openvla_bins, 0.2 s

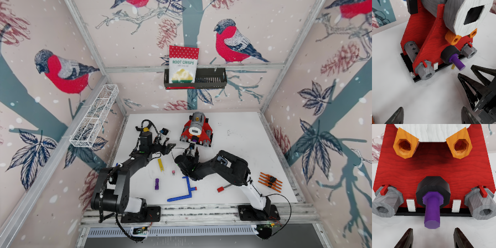R 47 160 956, 22 -60 77, 98 16 -15, 42. L -94 112 890, 67 -17 73, 70 49 -52, 59. Camera 897, -2 -64 -77

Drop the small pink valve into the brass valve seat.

142 122 100 134 92 131 142 131 144 120 81 102 123 164
